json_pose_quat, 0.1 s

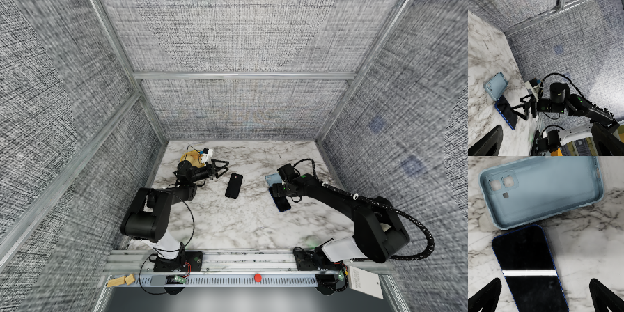R 302 -206 55, 34 -6 -94, -1 -100 6, 93. L 351 99 222, 29 -96 5, -33 -5 94, 93. Camera -60 64 795, 64 0 -77, -1 -100 0
{"right": {"position": [0.302, -0.206, 0.055], "rotation": [0.031, 0.985, -0.001, 0.171], "gripper": 0.093}, "left": {"position": [0.351, 0.099, 0.222], "rotation": [0.690, 0.688, -0.015, 0.223], "gripper": 0.093}}

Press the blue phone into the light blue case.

{"right": {"position": [0.308, -0.189, 0.064], "rotation": [-0.029, 0.969, 0.139, 0.205], "gripper": 0.094}, "left": {"gripper": 0.094}}
